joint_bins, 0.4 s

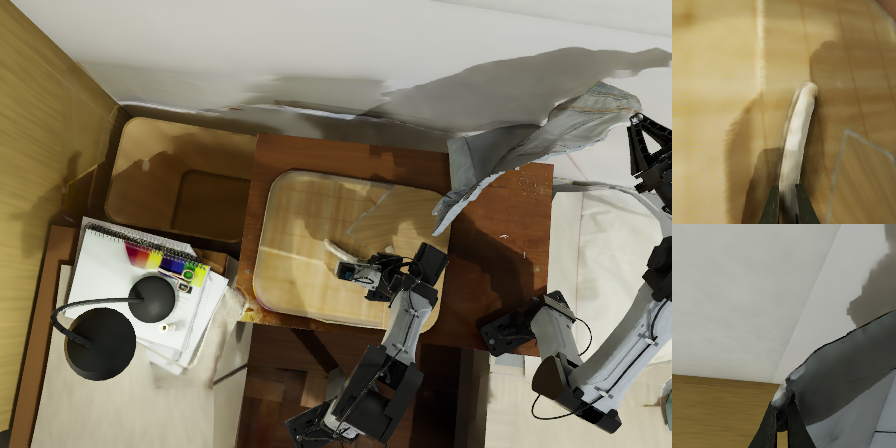R joints -56 61 89 -30 -59 78, 256 -352 515, 100 6 -3, -2 -16 -99, 9. L joints -55 106 55 -34 -41 -107, 270 39 29, 58 32 -75, 72 -64 28, 13. Camera 208 132 1248, 14 -7 -99, -43 -90 0

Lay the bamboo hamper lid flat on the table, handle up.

128 128 128 128 128 128 0 128 126 125 132 127 130 149
